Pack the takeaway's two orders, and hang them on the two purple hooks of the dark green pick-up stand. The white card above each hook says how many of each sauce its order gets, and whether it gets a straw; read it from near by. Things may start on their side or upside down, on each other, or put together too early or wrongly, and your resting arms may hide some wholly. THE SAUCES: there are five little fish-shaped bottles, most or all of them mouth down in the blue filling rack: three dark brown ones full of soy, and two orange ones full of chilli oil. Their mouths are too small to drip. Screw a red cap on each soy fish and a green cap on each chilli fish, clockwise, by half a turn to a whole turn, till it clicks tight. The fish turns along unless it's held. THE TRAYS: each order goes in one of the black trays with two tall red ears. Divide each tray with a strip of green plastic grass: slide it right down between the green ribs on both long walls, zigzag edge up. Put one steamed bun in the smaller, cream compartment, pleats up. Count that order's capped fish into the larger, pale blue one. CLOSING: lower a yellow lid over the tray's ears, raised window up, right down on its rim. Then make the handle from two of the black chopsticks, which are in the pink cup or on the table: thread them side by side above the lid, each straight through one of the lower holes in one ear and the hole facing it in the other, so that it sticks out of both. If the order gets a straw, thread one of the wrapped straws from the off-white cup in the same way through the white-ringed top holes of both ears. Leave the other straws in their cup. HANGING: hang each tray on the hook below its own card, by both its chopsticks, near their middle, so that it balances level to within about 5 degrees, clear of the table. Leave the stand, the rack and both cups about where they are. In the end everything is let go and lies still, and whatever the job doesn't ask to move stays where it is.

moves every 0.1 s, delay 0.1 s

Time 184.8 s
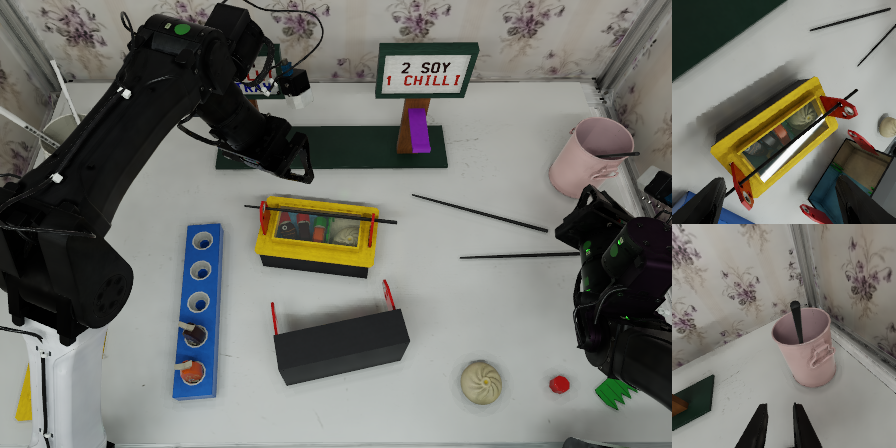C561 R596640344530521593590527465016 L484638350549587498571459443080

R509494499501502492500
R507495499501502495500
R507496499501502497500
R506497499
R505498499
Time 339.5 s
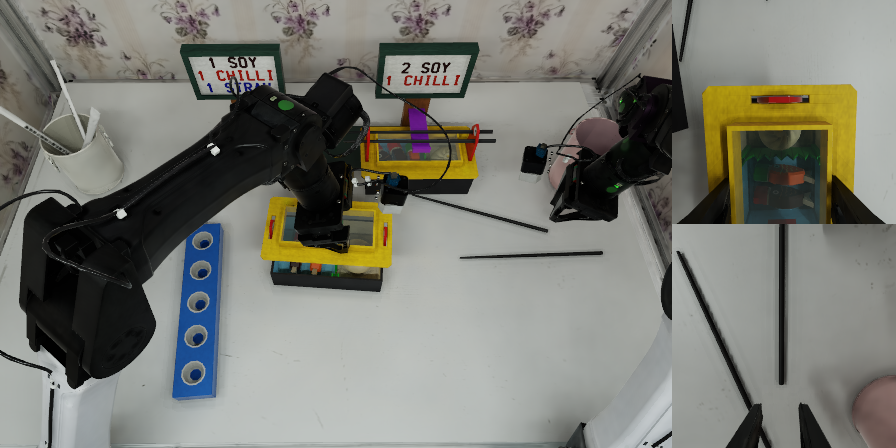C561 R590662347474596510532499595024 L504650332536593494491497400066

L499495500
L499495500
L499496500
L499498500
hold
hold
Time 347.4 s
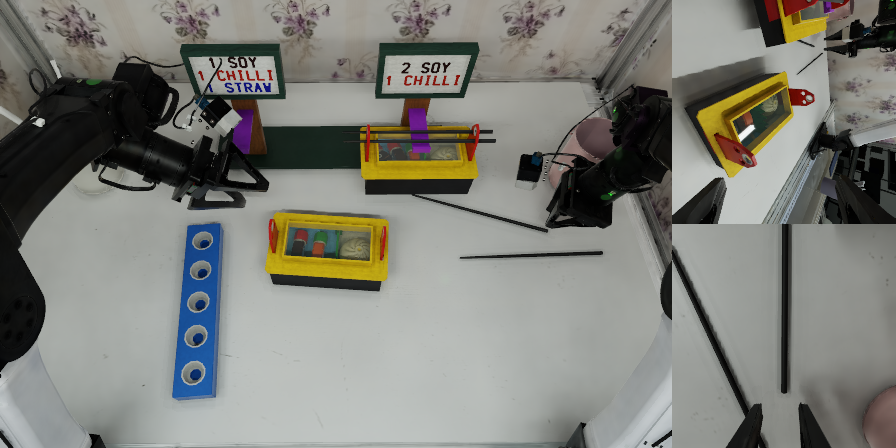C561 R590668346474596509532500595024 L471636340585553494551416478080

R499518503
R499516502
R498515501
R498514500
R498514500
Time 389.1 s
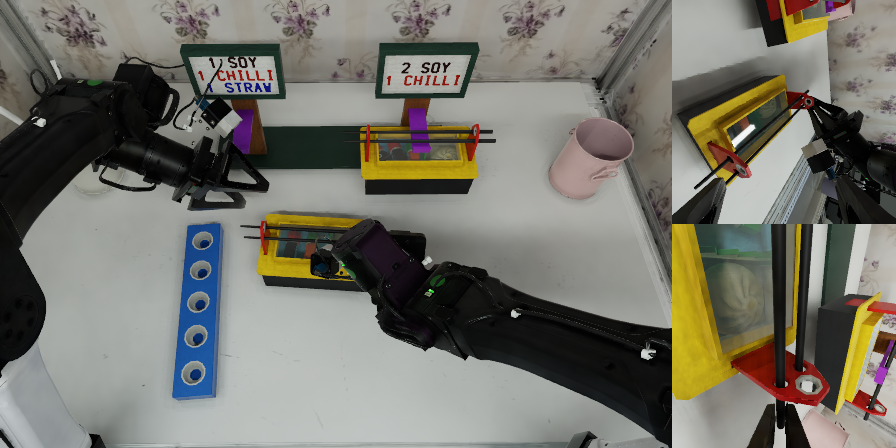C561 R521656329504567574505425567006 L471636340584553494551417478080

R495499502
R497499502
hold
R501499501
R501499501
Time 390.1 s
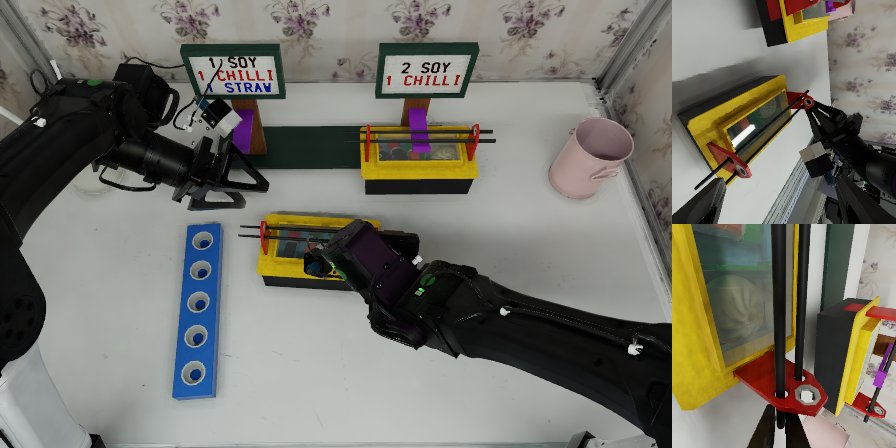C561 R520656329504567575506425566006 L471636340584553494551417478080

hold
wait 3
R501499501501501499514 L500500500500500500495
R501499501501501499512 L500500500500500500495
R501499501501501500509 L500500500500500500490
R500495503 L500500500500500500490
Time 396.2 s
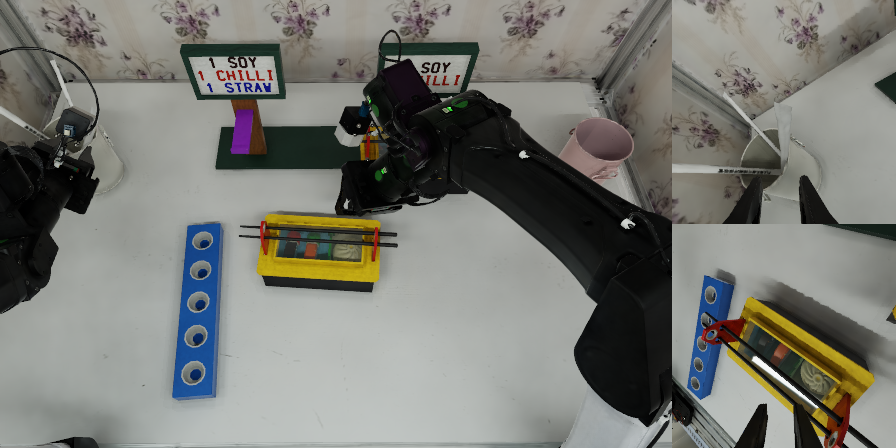C561 R503643337450586512582542538017 L405635360497534594583554483026

hold
L496498501497492492500
L492496503495484484500
L482490508494468472500
L473482512494454463500
L466482512497444460500
L461490506498437459500
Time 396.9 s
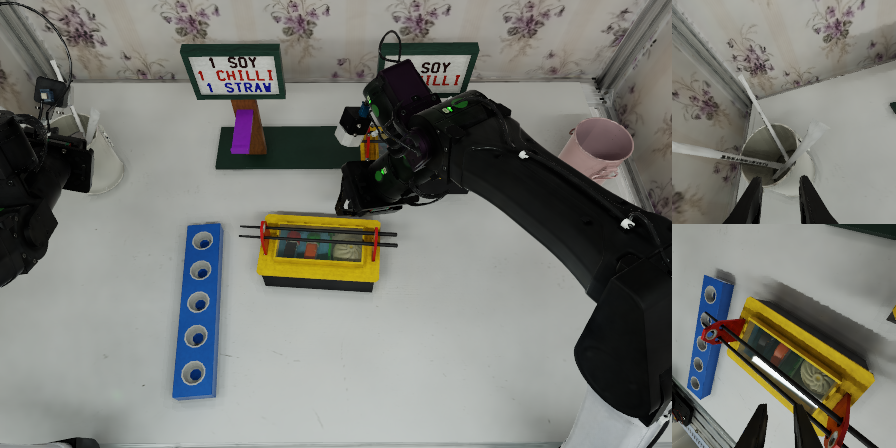C561 R503643337450586512582542538017 L400628366478542588596527511026

L460498499502434463500
L460499496506432468500
L461497493512434477500
L462492491516435484500
L469492487514447492500
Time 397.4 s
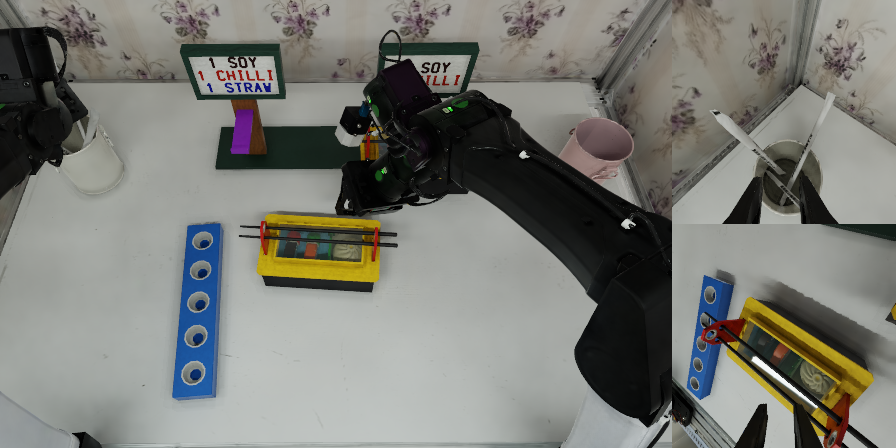C561 R503643337450586512582542538017 L387625374440553560565489575026

L476491486512459497500
L485493483507474500500
L491493485504484502500
L495493489502490502500
L497493493501493503500
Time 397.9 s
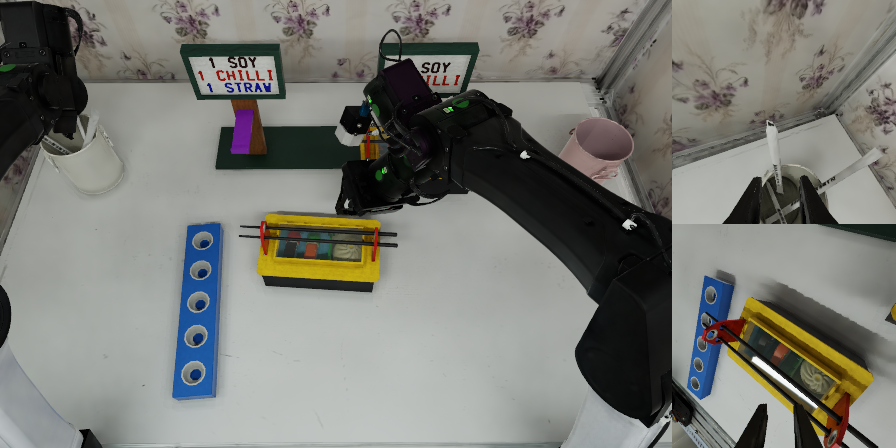C561 R503643337450586512582542538017 L382625372426551543538478590026

L498493495500495503500
L499492496500496503500
L499494497500497502500
L499497498
hold
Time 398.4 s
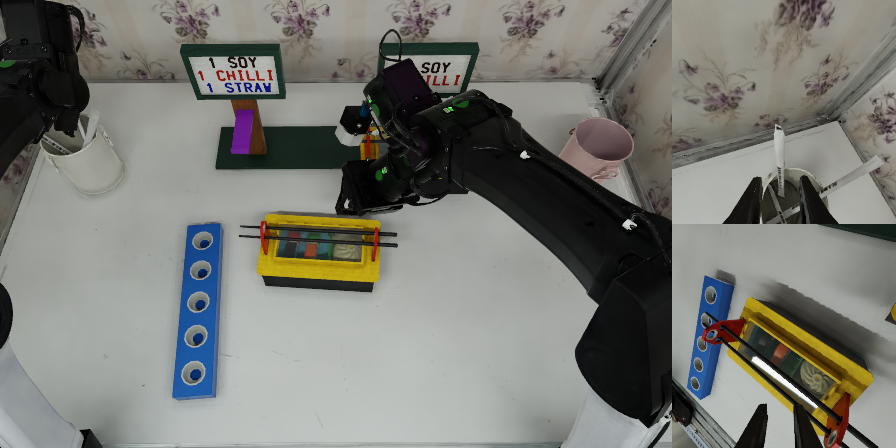C561 R503643337450586512582542538017 L381623371423549541534478591026

hold
hold
hold
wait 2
L495502503499501499500
L489505506499502497500
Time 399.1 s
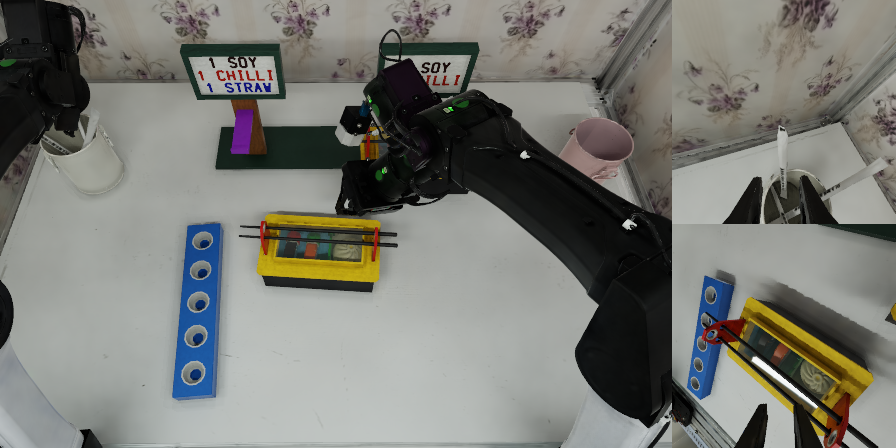C561 R503643337450586512582542538017 L381623371423549540534479592026

L483508509498502496500
L479511510498502496500
L479510508498502497500
L483510507498502497500
L487506508500503498500
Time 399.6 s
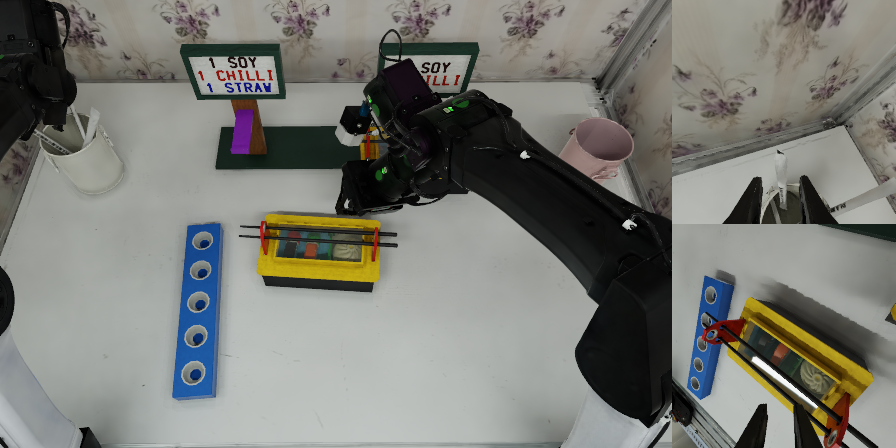C561 R503643337450586512582542538017 L375626373424552538533480592026

L489503509501503498500
L489503507501503499500
L489503507
L489503507
L489504507
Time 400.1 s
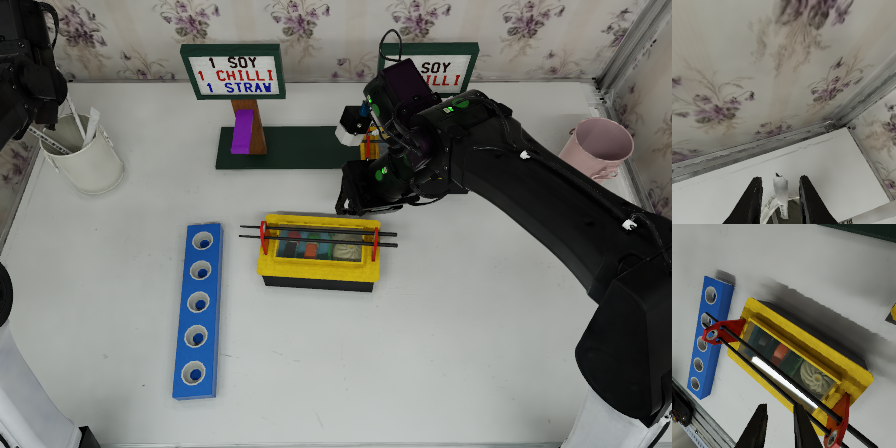C561 R503643337450586512582542539017 L372627375424553539534480592026

L490503507
L493501506
L495499505
L496499504
L496499504
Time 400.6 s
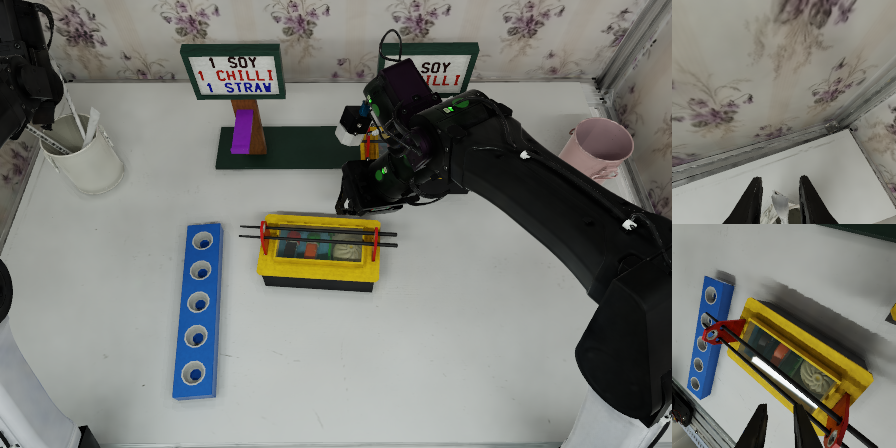C561 R503643337450586512582542539017 L370628376425553539534481592026

L496499503
L497500503
L498500502
hold
hold
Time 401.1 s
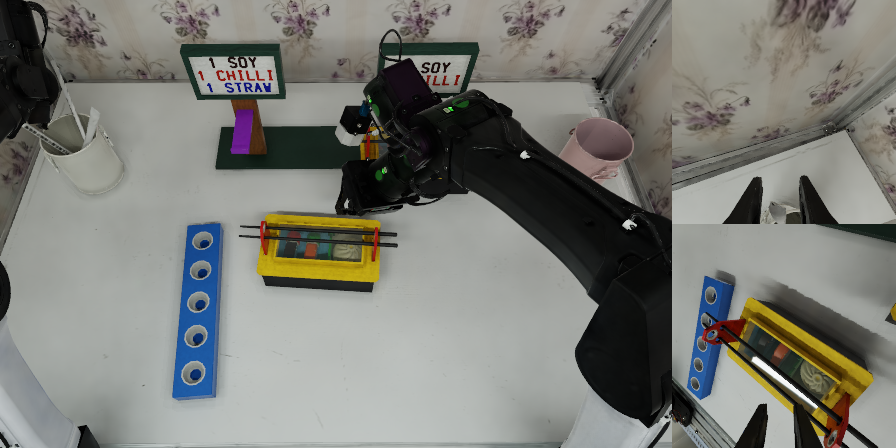C561 R503643337450586512582542539017 L370628377426553541535479591026

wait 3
L500500498
L501499497
L502497496
L504496494
L504495493
L504494492
L504494492
L504494492
L504494492
L504495492
L504493493
L503491495
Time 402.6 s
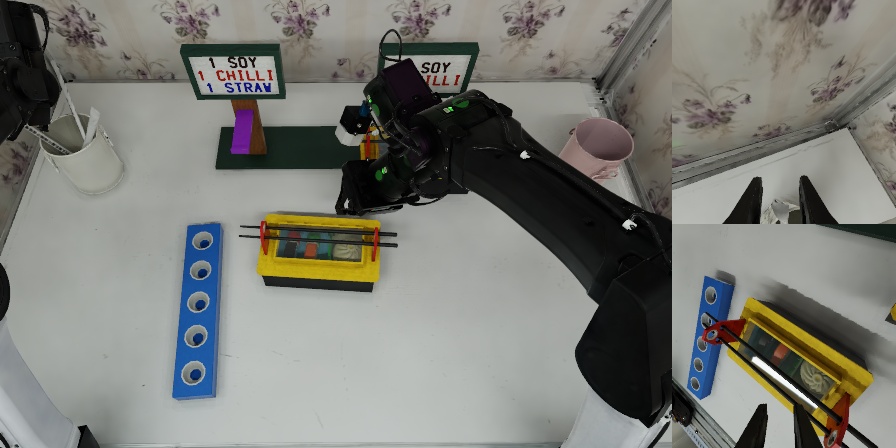C561 R503643337450586512582542539017 L370629375426554540535481591026

L502492498
L500496499
hold
L499502499
L500502500
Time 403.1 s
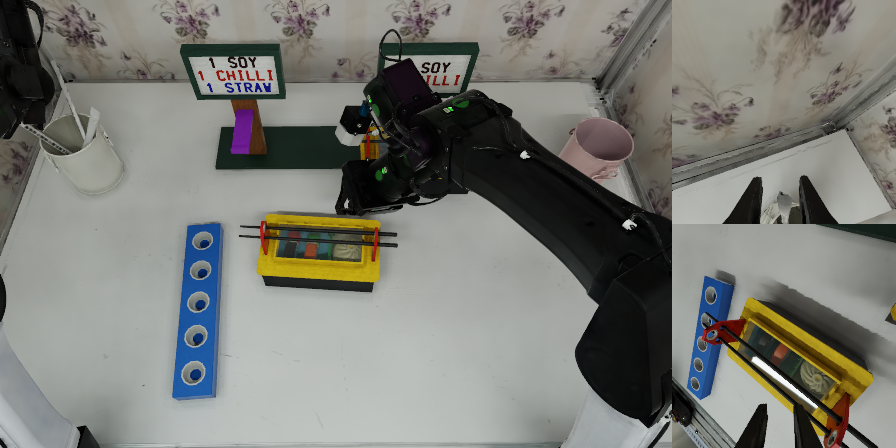C561 R503643337450586512582542539017 L370626375426553541535479591026

L500502500
L500502500
L500502500
L500502500
L500502501
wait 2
L501501500
L502500500
L502500500
L503499500
L503499500
L503499500
L502499500
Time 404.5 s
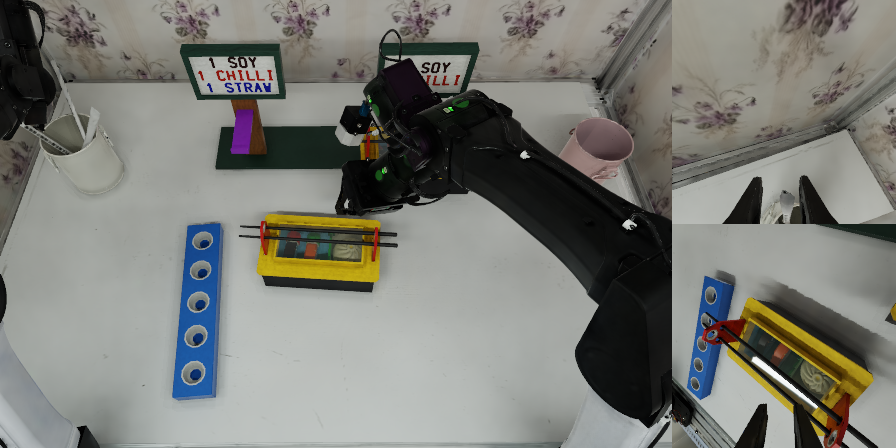C561 R503643337450586512582542539017 L370626374425553540535480592026

L502499500
hold
hold
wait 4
L500498500500500500475
L500498500500500500475
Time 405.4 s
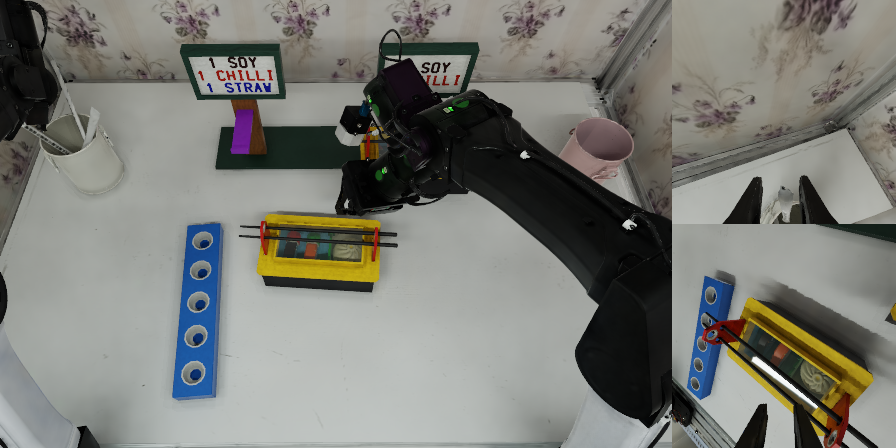C561 R503643337450586512582542539017 L371626374425553540535480592010

L500498500500500500491
L500498500
hold
L500498500
L501487495502499501497
L503477489505499502497
L507458479510497503497
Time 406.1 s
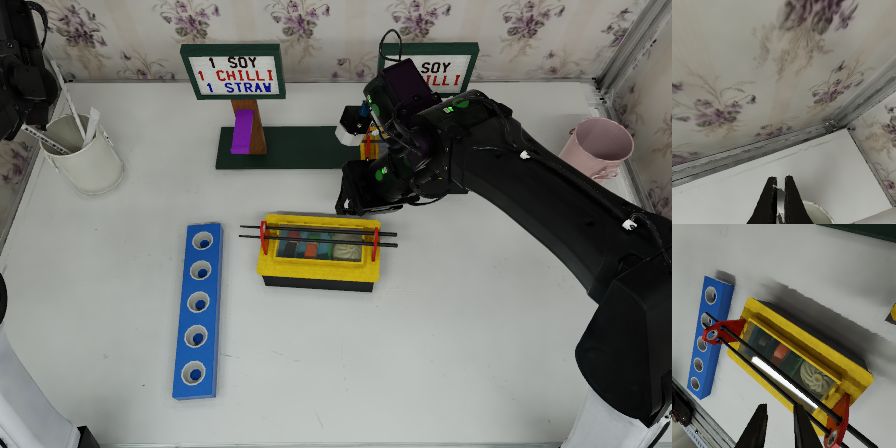C561 R503643337450586512582542539017 L371625373425553540534479592004

L510442471515496504497
L512434467518495504497
L512436466518494504497
L521452465514500496497
L531469464510507488497
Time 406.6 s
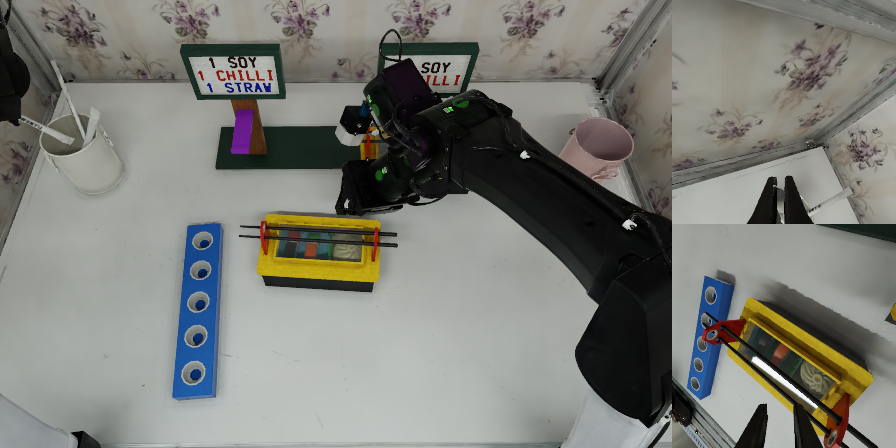C561 R503643337450586512582542539017 L377596358422540549533460585004

L548490460503518474497
L563504459499527462497
L567527465495530455497
L567545472492531451497
L554569486491528452497
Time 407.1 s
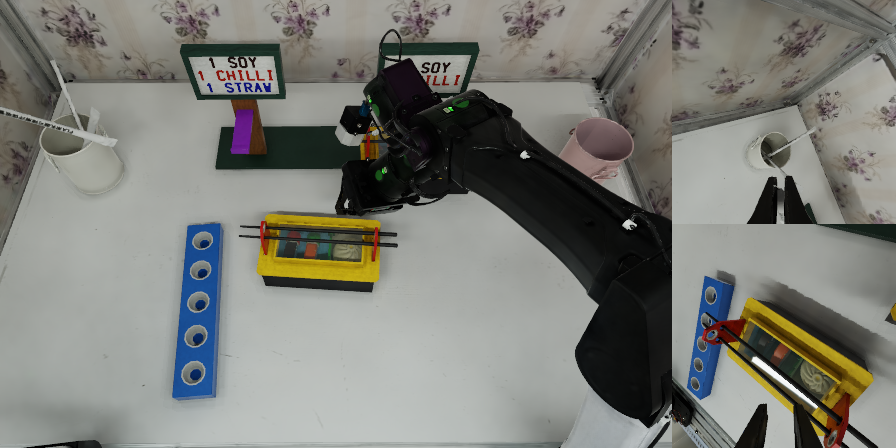C561 R503643337450586512582542539017 L395592342455560566536444575004

L542587494491525453497
L533596504495522456498
L529590512503521458497
L525579519511519460497
L521571524517518462497
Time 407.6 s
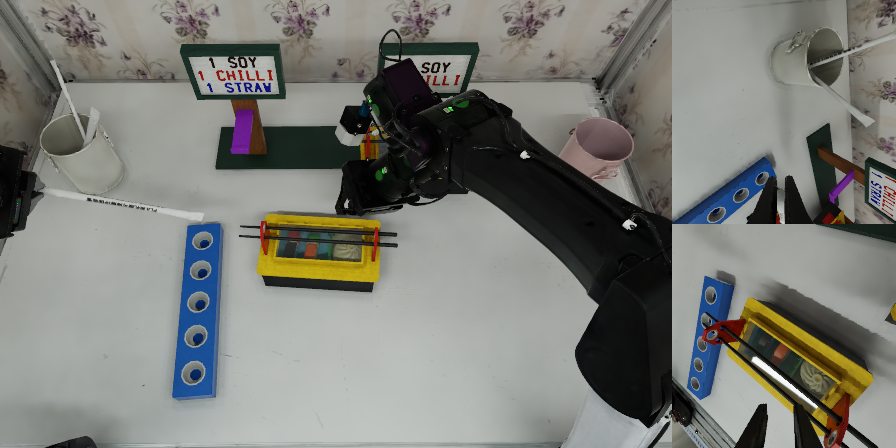C561 R503643337450586512582542539017 L403632335506581558519442579005

L521561526519516466497
L522554525519514471497
L521527522518511481497
L518506520516507488497
L511492517513505494497
